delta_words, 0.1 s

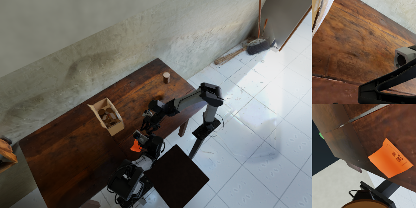R -75 1037 464, -67 56 -49, 65 76 0, 48. L -79 1038 455, -38 32 87, 68 -54 50, 49. Camera 1147, 0 84 54, 100 0 0

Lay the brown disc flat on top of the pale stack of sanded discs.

R close 6 L left 1 down 1 near 4 ccw 1 open 1
